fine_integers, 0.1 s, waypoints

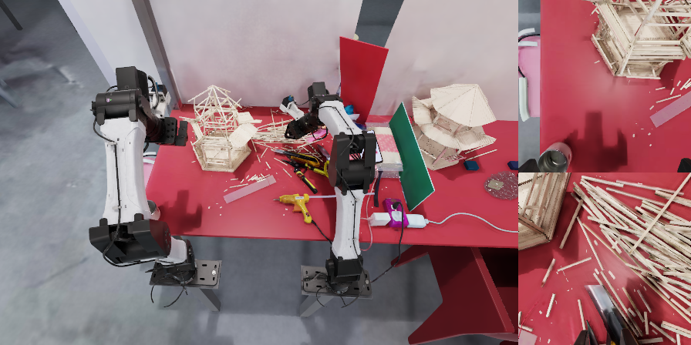R 494 -80 111, 25 50 -83, 71 -68 -20, 23. L 280 273 305, 49 -1 -87, -1 -100 1, 95. Camera -196 -3 849, 57 3 -82, 6 -100 0
49353,-7975,11148,-24921,-9814,-6082,2284,27988,27263,30516,30301,-107,7924,9460

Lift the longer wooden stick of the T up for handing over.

50969,-4796,8839,-24439,-10131,-6167,2199,27988,27259,30516,30299,-108,7924,9460
